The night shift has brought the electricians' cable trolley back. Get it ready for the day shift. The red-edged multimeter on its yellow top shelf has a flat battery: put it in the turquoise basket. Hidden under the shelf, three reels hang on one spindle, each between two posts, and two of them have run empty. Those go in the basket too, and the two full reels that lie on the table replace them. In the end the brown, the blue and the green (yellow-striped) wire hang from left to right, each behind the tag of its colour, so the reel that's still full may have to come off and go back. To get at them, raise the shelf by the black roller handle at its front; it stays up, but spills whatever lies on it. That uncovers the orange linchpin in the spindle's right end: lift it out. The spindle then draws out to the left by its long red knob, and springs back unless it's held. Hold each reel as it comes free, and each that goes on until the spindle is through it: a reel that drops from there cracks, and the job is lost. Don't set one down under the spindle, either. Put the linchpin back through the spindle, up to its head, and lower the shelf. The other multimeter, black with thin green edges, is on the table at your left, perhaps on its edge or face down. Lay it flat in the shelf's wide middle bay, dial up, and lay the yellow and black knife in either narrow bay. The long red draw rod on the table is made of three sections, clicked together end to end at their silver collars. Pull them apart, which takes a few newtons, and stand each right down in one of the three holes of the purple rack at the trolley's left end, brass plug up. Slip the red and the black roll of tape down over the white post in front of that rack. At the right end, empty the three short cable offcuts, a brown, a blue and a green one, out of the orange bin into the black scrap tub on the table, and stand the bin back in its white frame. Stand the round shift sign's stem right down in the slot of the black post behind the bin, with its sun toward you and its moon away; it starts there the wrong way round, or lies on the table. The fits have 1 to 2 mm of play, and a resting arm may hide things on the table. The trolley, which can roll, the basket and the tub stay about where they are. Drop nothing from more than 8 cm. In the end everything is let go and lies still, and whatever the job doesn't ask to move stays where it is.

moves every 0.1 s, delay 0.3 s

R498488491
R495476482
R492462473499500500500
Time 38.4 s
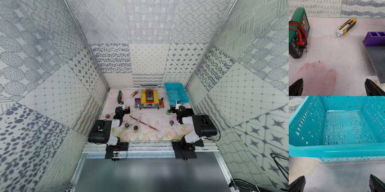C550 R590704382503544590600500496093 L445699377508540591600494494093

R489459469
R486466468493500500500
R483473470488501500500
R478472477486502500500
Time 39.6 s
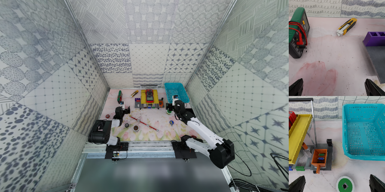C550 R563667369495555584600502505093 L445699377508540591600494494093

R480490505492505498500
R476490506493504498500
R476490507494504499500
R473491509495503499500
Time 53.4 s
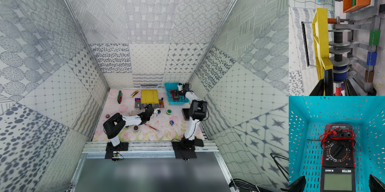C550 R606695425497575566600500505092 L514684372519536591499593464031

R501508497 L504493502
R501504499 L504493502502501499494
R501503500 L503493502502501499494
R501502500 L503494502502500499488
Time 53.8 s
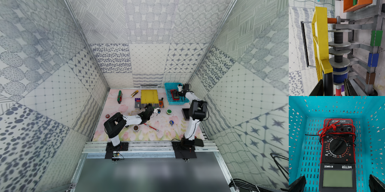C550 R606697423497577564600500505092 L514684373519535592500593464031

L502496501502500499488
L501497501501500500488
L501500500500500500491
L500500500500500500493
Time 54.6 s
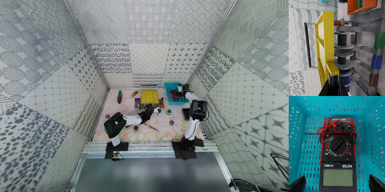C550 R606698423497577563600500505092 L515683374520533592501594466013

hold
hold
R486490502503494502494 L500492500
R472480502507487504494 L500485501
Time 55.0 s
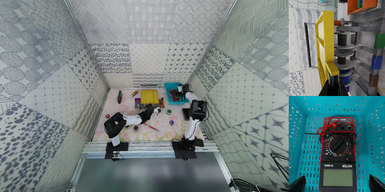C550 R606698423497577563600500505092 L515683374520533592501594466013

R453465500512478507488 L500478502
R437448498518470510488 L500471502
R422435494523464512488 L499457505
R416432489526460513488 L499445507503501500500
R414442478526459513488 L499437510504502500500
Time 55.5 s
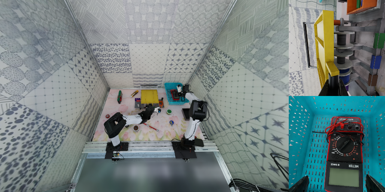C550 R599695421485574565598505517077 L515682374519536591501593463013

R415452469526459513488 L499436512504502500500
R417460461525460513488 L499439513503502500500
R418460457526461514488 L499443514502503500500
R433472448525465512488 L499447516501503500500
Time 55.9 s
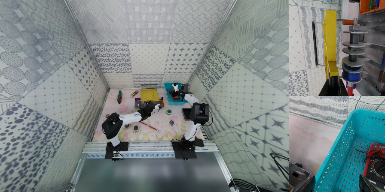C550 R576681415453556568586510551059 L515669378518535592501593464013

R448485439523470511488 L499451517500503500500
R468499442519478508488 L500454520
R480506451516484506488 L500456522
R478499477514489504491 L500458524
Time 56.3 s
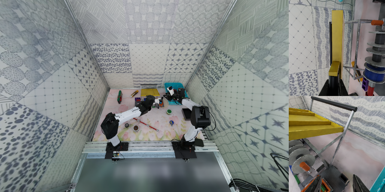C550 R555680399427538556564509577041 L514654385518534592501594465013

R472493497512492503500 L500461524
R475485506511493502500 L500468521
R484490506506496502500 L500473516
R494492506503498501500 L500477513
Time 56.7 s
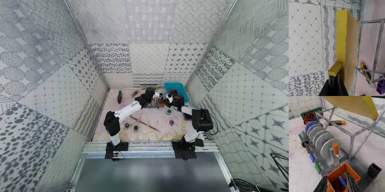C550 R550685388420531552555504583028 L514642394518535592501594465013

R497491505502499501500 L500477513502502500500
R497493505 L500481508503502500500
R497493504 L501485503503502500500
R498495504 L501488499502502500500
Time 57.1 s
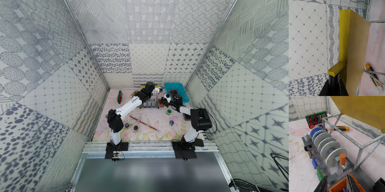C550 R547685388418528550553501585028 L514637401518535592501593464013

R499498502 L501488498502502500500
L501488498502502500500
L501488498503502500500
L501488498503502500500
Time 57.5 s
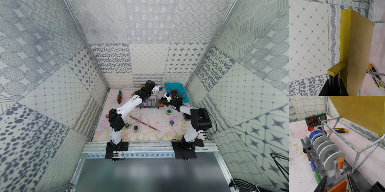C550 R546683389418527551553500585028 L514637402518535592501593464013

L500489498503502500500
L500489498502502500500
L500489499
L500489498
L499489499
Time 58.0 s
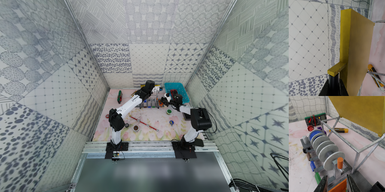C550 R546683389418527551553500585028 L514637402518535592501593464013

L498490499
L498490499
L498490499
L498490499
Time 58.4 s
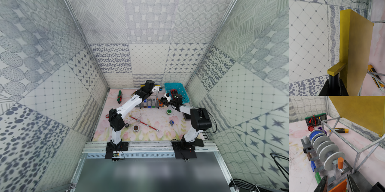C550 R546683389418527550552501585028 L514637402520536591500593463013

L498490499
L498491499
L498491499
L499491499
L499492499
L499493499
L499494499
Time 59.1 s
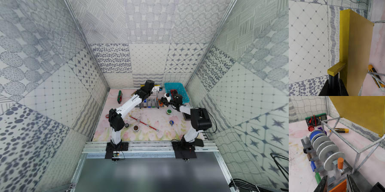C550 R546683389418527550552501585028 L514636402520536591500593463013

L499495499
L499495499
L499495499
L499495499
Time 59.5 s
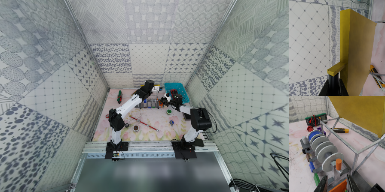C550 R546683389418527550552501585028 L514636402520536591500593464013

L499495499
L499495499
L499496499
L499496499
L499496499
L499496499
L499496499501500499516
L499496499501500499516
L500499500500498496511
L502515505496497496500
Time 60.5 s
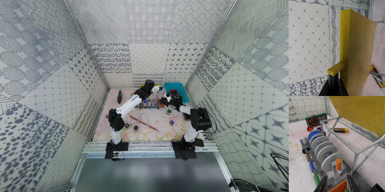C550 R546683389418527550552501585028 L514635402520535592496594465017

L507548509489498501500
L511569511484499506500
R492507507 L510564499484500506500
R484514514501500500500 L507549486486500506500
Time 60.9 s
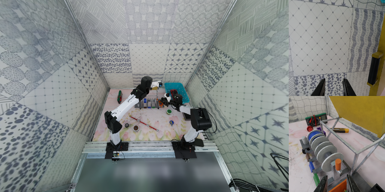C550 R546683389418527550552501585028 L512616399522519596506598480028

R481515516 L499526473490499501514
R483509516503502500500 L493505466493498495514
R489500515505503500500 L482501472492492482508
R491496516505503501500 L474503482489486472500
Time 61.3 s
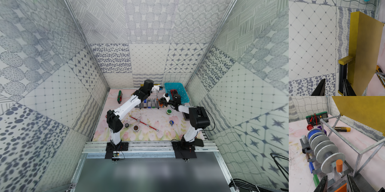C550 R542688391416529547550503587028 L515633398521532592500594467035

R492497515504503501500 L473515490486483464500
R492500513503503500500 L477527493482482461500
R495499510503503500500 L476533494481481458500
R498497508503503500500 L478529493481481456500
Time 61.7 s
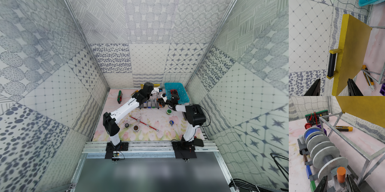C550 R538690394416528547550503587028 L511633391520534592523589462042

R501496506503503500500 L479526491481481454500
R502496506503503500500 L480522491482481453500
R502496505503503500492 L480523491482481453500
R501497504502502500492 L481525491482481454500
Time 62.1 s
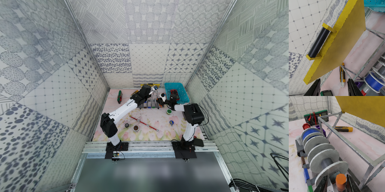C550 R536691395416528548550502587028 L504644390517543589562566457042

R501498503502501500485 L483524492482480454500
R500499501501501500487 L485522493483479454500
R500500500500500500489 L485521493483478454500
R500501500500500500491 L485520493483477454500
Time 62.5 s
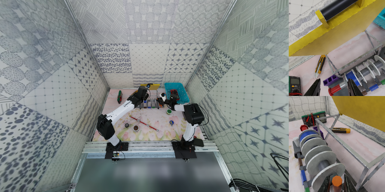C550 R536690396418526550552500585015 L498653388518550585590526465042

R500501499500500500495 L484520493483476455500
R500501499500500500495 L484520493482475456500
R500496499500500500495 L484520493482475457500
R500491499 L485521493481474458500
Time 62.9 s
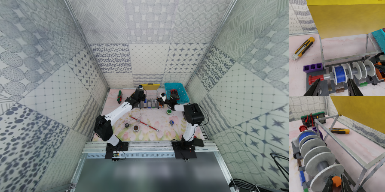C550 R536690396418526550552500585012 L493661387521555581598481488042

R500486499 L485522493481474459500
R500481499 L485522492481474459500
R500476499 L484523492481474459500
R500471499 L484522491480473459500
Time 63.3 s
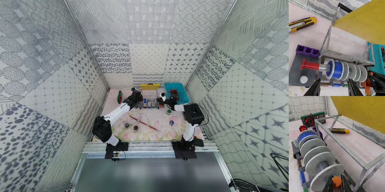C550 R536690396418527550552500585012 L488668386522560577582446519042

R500470499 L485521492480473459500
R500471499 L486521492480474459500
R500476499 L489522494482476462500
R500481499 L491523495483478464500
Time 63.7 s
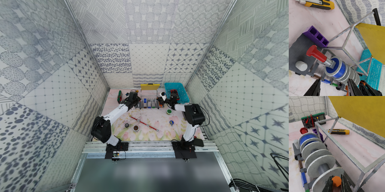C550 R536686396418527550552501585012 L482676385525565572547427550042

R501486498 L501521503488485474500
R501488497 L510522511492491483500
R500488497 L511518510495497491500
R500487498 L508515505495499495500
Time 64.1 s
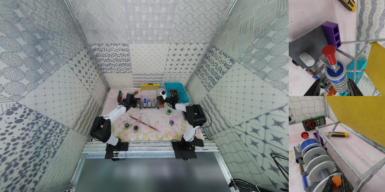C550 R536683397418527550552501585012 L477683384530566569507427568042

R500488498 L503505501497500497500
R500492499 L503501500
R500497500 L502502499
L502503498
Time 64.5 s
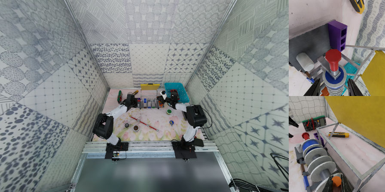C550 R536681396418527550552501585012 L480687387532566568500428570042

L501503499
L501504499
L500505498
L499505497
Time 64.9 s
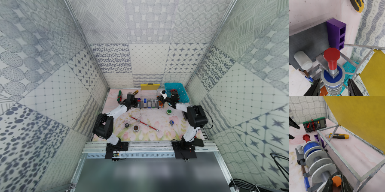C550 R536680396418526550552500585012 L480686387533565568498428570042

L499503498
L499502499
hold
hold
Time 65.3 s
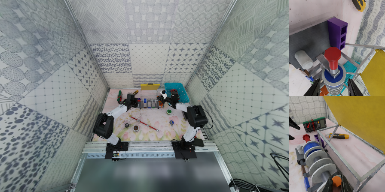C550 R536680396418526551552500585012 L480687387533566567499429571042

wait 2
R511495494 L500501506
R523490488499500499490 L500501512501498500500
R520492476494499490490 L503505514
R514499465489499481490 L505506513
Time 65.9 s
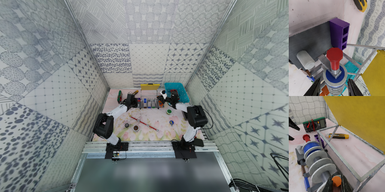C550 R536680396418526550552500585012 L480687387533567566499430571042

R500514458481497471490 L506507512
R493526457476498464490 L506506512
R493539456471499459490 L505505513503499499500
R498549451469501456490 L505503513503499499500
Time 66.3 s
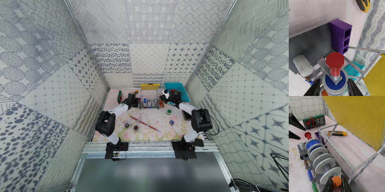C550 R541673390422538550553497585012 L482691390533569565499432573042

R504556450468502455490 L505503513504499499500
R508563450467503453490 L505503512504500499500
R511571451467504452490 L505504512504500500500
R513571450468504452490 L506504512503500500500
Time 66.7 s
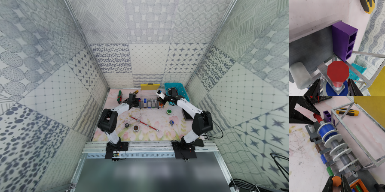C550 R533676380440571537549495587012 L483694393533569565499432573042

R514569450470504452490 L505500510503500500500
R514566451471504453490 L504497507503499500500
R515559456474504456490 L503495504503500500492
R517552459477504460490 L502495503503500500492
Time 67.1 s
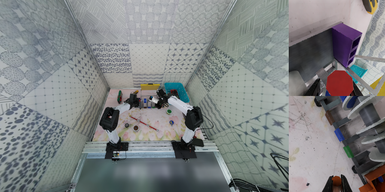C550 R529693369472595516546499589012 L484697395533569565499432573042

R521542469483504470490 L502495503503500500484
R523534476489504479490 L502496502503500500484
R522525484493503486490 L501498501502500500484
R518522487494502490490 L500500500501500500486
